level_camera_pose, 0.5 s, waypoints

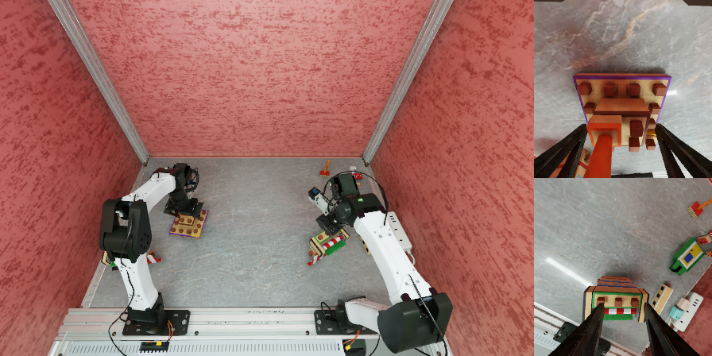R 213 707 390, -9 93 34, 77 -16 62, 52. L -311 838 486, -1 100 -1, 99 1 -14, 89. Camera 893, 1 77 63, 100 -1 0
R553677348491593534577484562052 L422710371499600499599501486089

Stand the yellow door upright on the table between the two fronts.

R563684363494590543593489536072 L420685369500598519599502489090
